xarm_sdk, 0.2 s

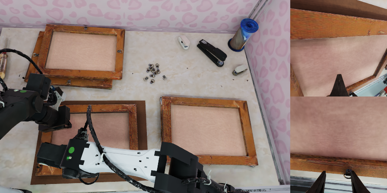R 116 142 43, 3 9 -100, 2 -100 -8, 45. L 265 198 57, 1 -41 -91, 8 -91 41, 0. Camera -8 11 863, 43 -10 -90, -4 -100 9
right.set_servo_cartesian([115.8, 141.8, 43.3, -175.1, -1.7, 1.1])
right.set_gripper_position(405)
left.set_servo_cartesian([265.1, 198.0, 56.7, 155.5, 1.5, 4.4])
left.set_gripper_position(0)

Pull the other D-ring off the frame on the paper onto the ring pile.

right.set_servo_cartesian([109.9, 119.0, 18.6, -180.7, 1.3, -0.2])
right.set_gripper_position(416)
left.set_servo_cartesian([256.2, 198.3, 36.0, 155.4, 3.1, 5.5])
